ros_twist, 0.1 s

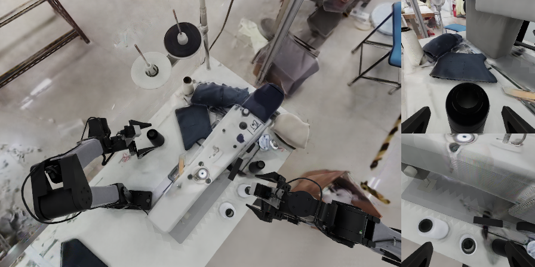R 54 -142 197, 25 72 -65, 95 -31 3, 88. L 238 223 81, 34 -90 -28, -93 -36 2, 90. Camera 48 5 890, 25 4 -97, 5 -100 -2

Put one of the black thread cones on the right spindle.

right_twist: {linear: {x: -0.006, y: 0.004, z: 0.035}, angular: {x: -0.02, y: -0.04, z: 0.08}}
right_gripper: {position: 0.092}
left_twist: {linear: {x: 0.001, y: -0.014, z: -0.027}, angular: {x: 0.00, y: 0.03, z: 0.01}}
left_gripper: {position: 0.091}
